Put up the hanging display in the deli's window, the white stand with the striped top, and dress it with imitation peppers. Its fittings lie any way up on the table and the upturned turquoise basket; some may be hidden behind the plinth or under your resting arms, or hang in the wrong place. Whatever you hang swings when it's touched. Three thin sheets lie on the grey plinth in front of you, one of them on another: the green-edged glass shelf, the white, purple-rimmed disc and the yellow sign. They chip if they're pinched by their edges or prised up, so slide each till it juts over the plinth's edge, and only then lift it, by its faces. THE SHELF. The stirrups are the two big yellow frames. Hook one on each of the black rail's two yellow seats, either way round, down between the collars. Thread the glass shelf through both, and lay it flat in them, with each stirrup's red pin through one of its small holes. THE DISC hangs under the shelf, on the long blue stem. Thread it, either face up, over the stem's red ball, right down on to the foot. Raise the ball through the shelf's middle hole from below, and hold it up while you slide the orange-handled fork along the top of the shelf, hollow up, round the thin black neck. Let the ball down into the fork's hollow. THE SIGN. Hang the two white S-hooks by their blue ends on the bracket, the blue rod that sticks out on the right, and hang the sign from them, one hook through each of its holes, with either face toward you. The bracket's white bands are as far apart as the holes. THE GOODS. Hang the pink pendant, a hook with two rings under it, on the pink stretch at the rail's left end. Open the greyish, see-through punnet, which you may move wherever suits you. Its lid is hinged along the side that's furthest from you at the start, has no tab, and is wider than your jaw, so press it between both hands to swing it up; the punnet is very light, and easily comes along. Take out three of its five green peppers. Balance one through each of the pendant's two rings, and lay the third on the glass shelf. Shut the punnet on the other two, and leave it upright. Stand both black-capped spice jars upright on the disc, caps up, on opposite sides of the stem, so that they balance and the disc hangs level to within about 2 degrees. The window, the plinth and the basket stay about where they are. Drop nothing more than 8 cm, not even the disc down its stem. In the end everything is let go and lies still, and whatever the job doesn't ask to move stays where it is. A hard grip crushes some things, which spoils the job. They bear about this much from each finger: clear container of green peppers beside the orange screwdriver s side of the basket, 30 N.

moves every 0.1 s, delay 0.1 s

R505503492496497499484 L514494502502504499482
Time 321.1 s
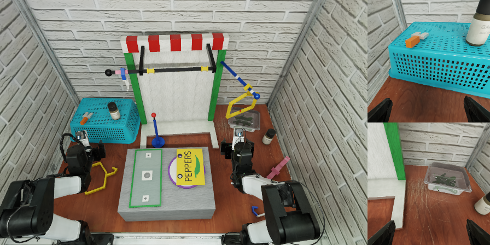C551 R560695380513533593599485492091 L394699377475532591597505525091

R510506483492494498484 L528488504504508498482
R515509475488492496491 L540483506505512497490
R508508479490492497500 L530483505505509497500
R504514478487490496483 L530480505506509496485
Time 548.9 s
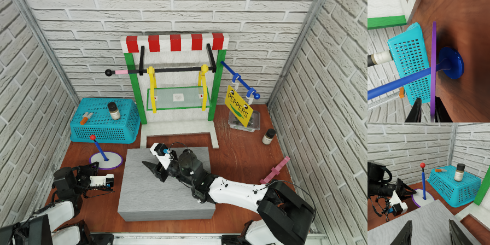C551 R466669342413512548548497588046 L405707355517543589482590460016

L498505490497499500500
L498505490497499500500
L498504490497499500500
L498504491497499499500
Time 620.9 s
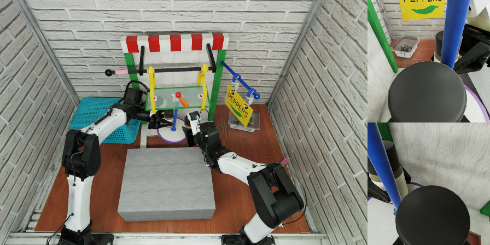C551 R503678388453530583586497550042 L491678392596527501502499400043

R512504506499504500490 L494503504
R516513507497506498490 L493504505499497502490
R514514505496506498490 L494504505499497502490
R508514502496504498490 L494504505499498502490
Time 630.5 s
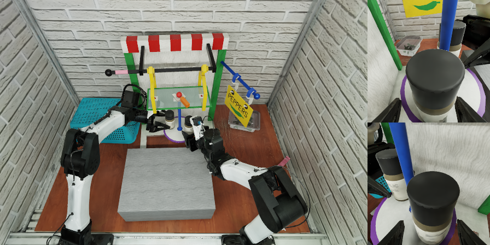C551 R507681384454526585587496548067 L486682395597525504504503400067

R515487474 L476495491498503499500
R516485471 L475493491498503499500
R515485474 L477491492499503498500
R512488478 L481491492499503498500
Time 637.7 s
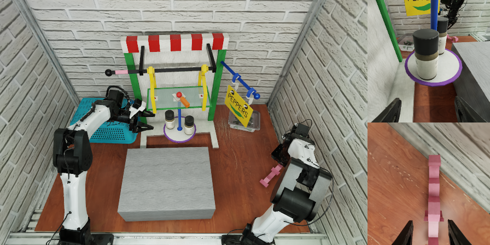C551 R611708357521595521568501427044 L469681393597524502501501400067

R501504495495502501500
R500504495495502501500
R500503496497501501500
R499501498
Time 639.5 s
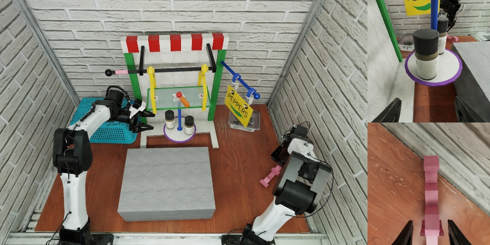C551 R613714357521596517567499425044 L469681393597524502501501400067

R500516498
R500514498
R500510497
R499507497
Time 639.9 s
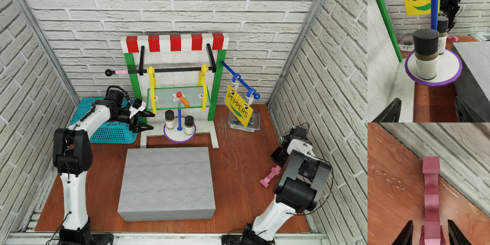C551 R613717358521596517566499425044 L469681393597524502501501400067

R499506497
R498507496
R498506496
R498505497
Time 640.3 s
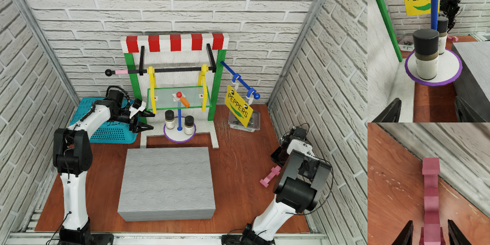C551 R613718358521596517566499425044 L469681393597524502501501400067

R499502499
hold
hold
hold
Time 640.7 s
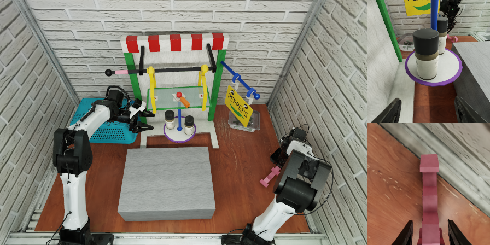C551 R613718357521596517566499425044 L469681393597524502501501400067

R499500500500500500460
R499500500500500500460
R499500500500500500477
R499500500500500500481
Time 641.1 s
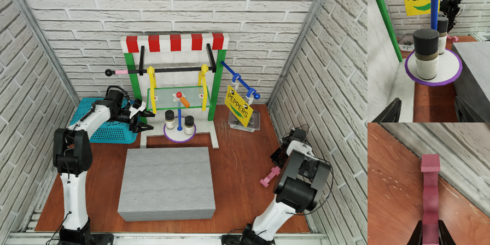C551 R613718357521596517567499425020 L469681393597524502501501400067

R499500500500500500481
R499500500500500500481
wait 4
R500494499 L489491497500496499485
R500488499 L478482493501493498485
R500482499 L468473489501490497491
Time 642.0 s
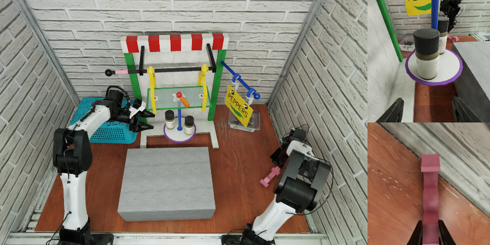C551 R613718357521596517567499425020 L468681393597524503503501400057

R497468501501500499490 L458455486503486495483
R494454502503499498490 L453444484505484493484
R487435504508498495490 L452442481505484492476
R479423505512497492490 L452444481505484491484
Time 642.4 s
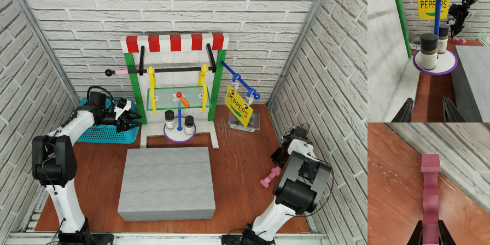C551 R612714355519597515567498426020 L454672389596522518519500402034

R471420503514496491490 L453448479504484490490
R469421501515496491490 L454450476503485490500
R468425499515497491490 L454450475504485490500
R468427498516497491490 L454448474504485490500
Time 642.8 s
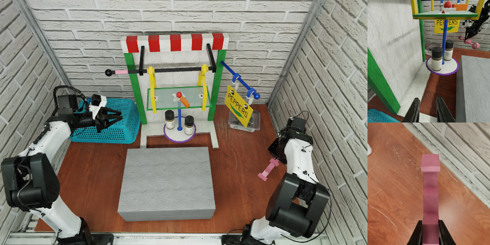C551 R602692357525592530572503431020 L437658384591514539539502408021

R466428497517497490490 L454451472504485490500
R466427496518498490490 L455452472504485491500
R466426495519498490490 L455453471504485492500
R466426495520498490490 L455454470503484492500
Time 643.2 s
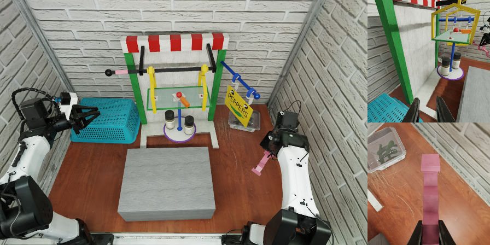C551 R587670357529582549579507440020 L417642376581504559559501419021

R471435494519499491490 L472468478502490494500
R476442494517500492490 L490482486501496496500
R481448494516501493490 L501494493
R490459496513503495490 L504500496
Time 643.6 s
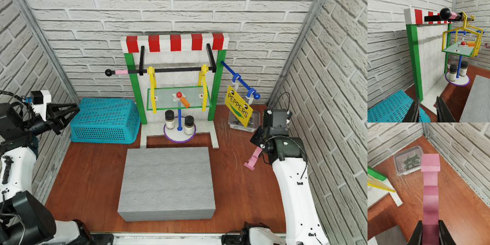C551 R576656356531573561584510447020 L408633372574499567567501426021

R488459496514502496490 L504501496
R484456496515501495490 L504501496
R477449496518499495490 L504501496
R485455496516501496490 L503498496
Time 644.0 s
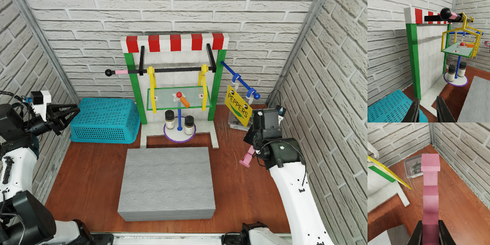C551 R568649355530566568587509452020 L408634372574499567567498426021

R487457496517502497490 L503497497
R483458497517502497490 L502498498
R474455498518499496490
R483459499517501498490
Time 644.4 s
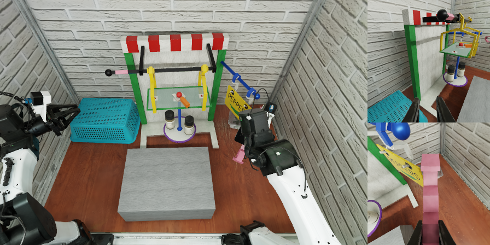C551 R557640355527556578592510461020 L409633371575498566566500425021

R484462501517503499490
R480465503517502499490
R469463504519500499490
R479466505516501500490
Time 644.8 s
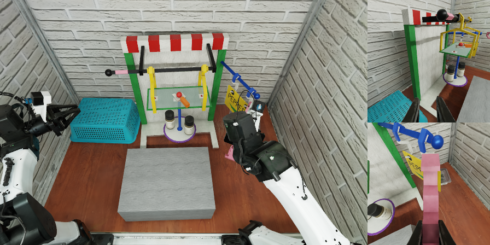C551 R547636354524548584594508468020 L409633371575498566566499425021

R479467505516503501490
R476468505517502502490
R466468504518500502490
R476471504515501503490
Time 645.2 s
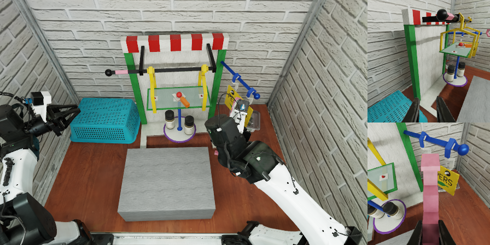C551 R538633355522541589596508473020 L409633371575498566566499425021

R477475504514502502490
R473477504514502502490
R464477503514500501490
R474480502512501502490
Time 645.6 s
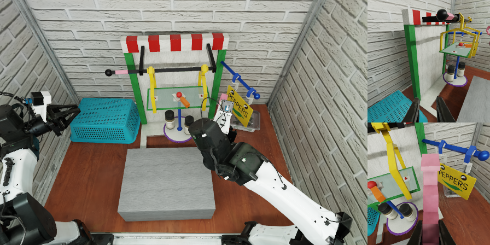C551 R526630356518532593597508478020 L409633371575498566566499425021

R475481502512501501490
R474481500512501502490
R464483499512499501490
R472487500509500501490
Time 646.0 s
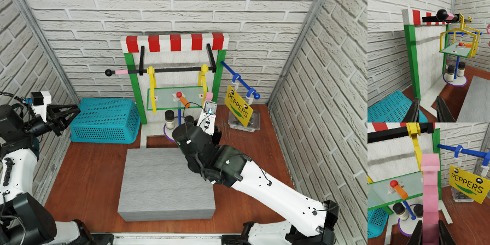C551 R513629356513524596598508484020 L409633371575498566566499425021

R472488500509501500490
R471487498510501501490
R463487497511500501490
R473488498509500502490
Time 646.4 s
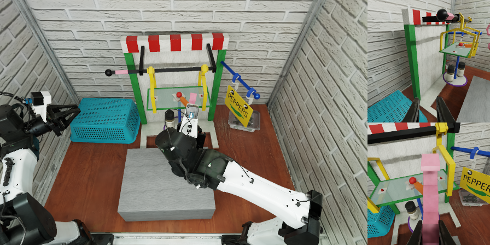C551 R503629356510520598599506488020 L409633371575498566566499425021

R473489498508501502490
R471487497508501502490
R462488496509500502490
R471486497508500502490
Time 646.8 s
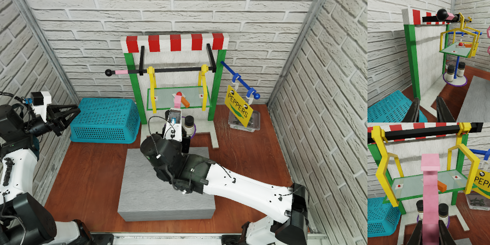C551 R492631355507515599600503492020 L409633371575498566566499425021

R472482499508500504490
R471479500509500505490
R462481500509499505490
R469483499507499504490
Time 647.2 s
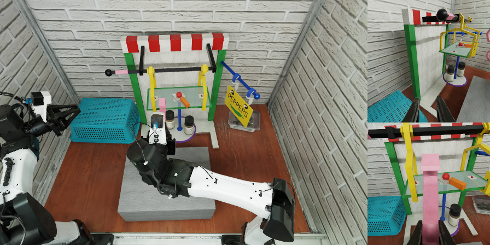C551 R479633354504509600600499496020 L409633371575498566566499425021

R469483503507499505490
R469480507507499506490
R462480510508498506490
R470483507507498505490
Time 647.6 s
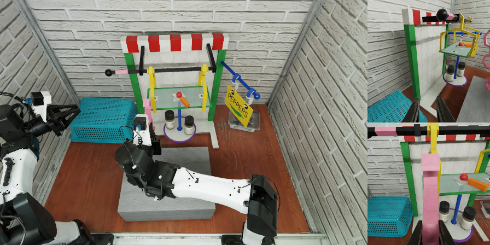C551 R469634356501506600600498499020 L409633371575498566566499425021

R470486511507497504490
R469484515508496504490
R465483520508495505490
R471485517507496505490
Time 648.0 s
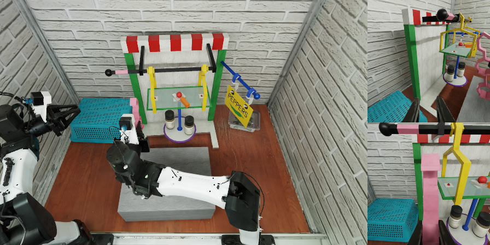C551 R459636359499501600600496501020 L409633371575498566566499425021

R478485518507497504490
R483482517507497505490
R484481516507497506490
R486482515506497505490
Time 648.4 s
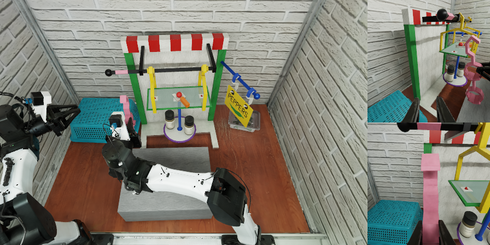C551 R451638364496497600600494504020 L409633371575498566566499425021

R488484513505497505490
R490484510505497505490
R491484509505498505490
R492485508504498505490
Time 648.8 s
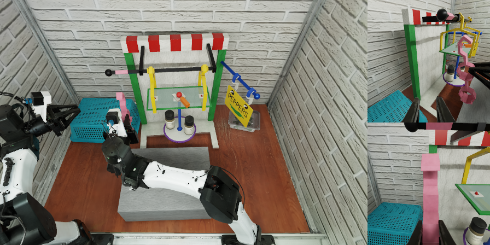C551 R448638368494495600600493506020 L409633371575498566566499425021

R492485509504498505490
R492486509504498505490
R494485507504499505490
R496486505504499505490
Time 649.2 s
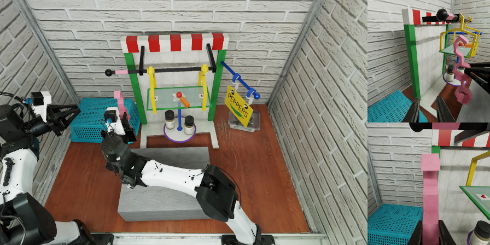C551 R446638370493494600600493507020 L409633371575498566566499425021

R498485503503499505490
R499484502503499505490
R499484502503499505490
R499484502503499505490
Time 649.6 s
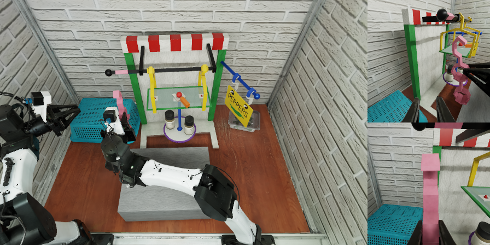C551 R445638370493493599600493507020 L409633371575498566566499425021

R500487502502499505490
R500492502501500503490
R499498501
hold
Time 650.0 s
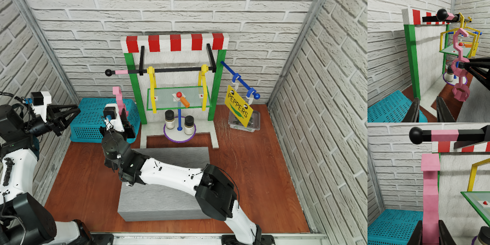C551 R445634371493491599600497507020 L409633371575498566566499425021

R499503500
R499503500
hold
hold
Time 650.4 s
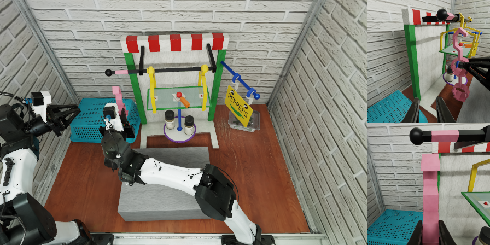C551 R445634371493490599600497507020 L409633371575498566566499425021

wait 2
R500501508
R500501516501500500490
R499501524
R499501528
R498500528502499500490
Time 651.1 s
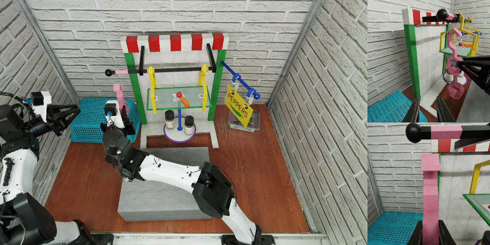C551 R445634376494490599600497506020 L409633371575498566566499425021

R497499526
R496499525
R496499525502498499490
R497497522502498499490
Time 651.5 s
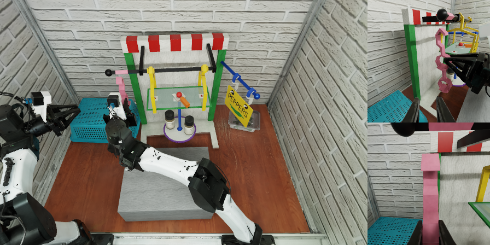C551 R445634385494488599600498506020 L409633371575498566566499425021

R498496520502498499490
R500489514504498499490
R501483509505498499490
R503478505506499499490
